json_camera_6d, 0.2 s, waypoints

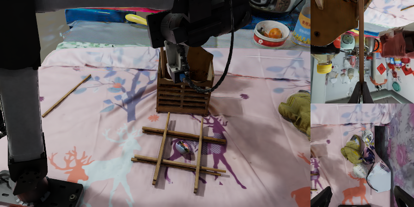R 447 -116 495, 8 36 93, 98 12 -13, 93. L 15 -173 613, -26 -28 92, -95 25 -19, 6. Camera 554, 0 -72 -69
{"right": {"position": [0.447, -0.116, 0.495], "rotation": [0.163, -0.925, 0.343, 0.983, 0.124, -0.132], "gripper": 0.093}, "left": {"position": [0.015, -0.173, 0.613], "rotation": [0.173, 0.926, 0.335, -0.950, 0.247, -0.193], "gripper": 0.006}}

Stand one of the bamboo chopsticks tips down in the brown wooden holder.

{"right": {"position": [0.446, -0.116, 0.495], "rotation": [0.163, -0.925, 0.342, 0.984, 0.124, -0.131], "gripper": 0.093}, "left": {"position": [0.027, -0.160, 0.634], "rotation": [0.233, 0.895, 0.381, -0.942, 0.306, -0.142], "gripper": 0.000}}
